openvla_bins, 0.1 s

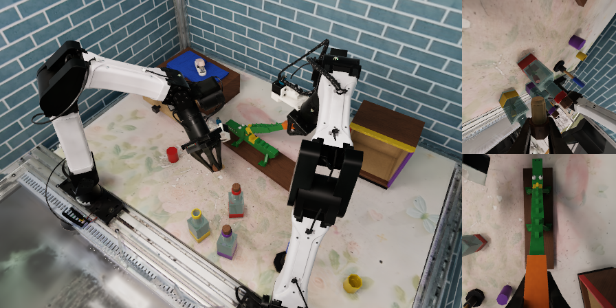R 162 -65 840, -30 36 88, 68 -56 46, 18. L -41 32 847, 44 89 14, 76 -28 -59, 20. Camera 817, 0 -62 -78

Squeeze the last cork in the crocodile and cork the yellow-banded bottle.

128 128 128 128 128 128 38 125 134 113 109 115 134 18
